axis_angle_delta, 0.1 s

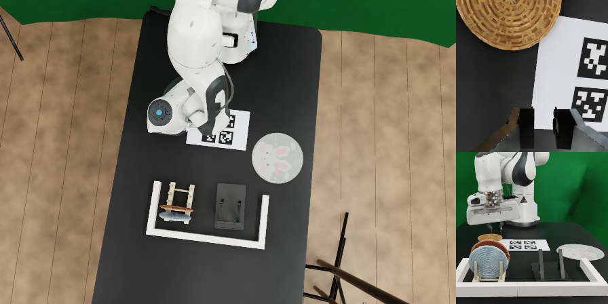R 301 -133 71, -15 11 -98, -4 99 12, 13. Camera 582 24 1242, -17 -1 -99, -5 100 0

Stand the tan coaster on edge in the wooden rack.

position: -6.8 0.2 0.0; rotation: -0.24 0.09 -0.97 19.0; gripper: 1.2
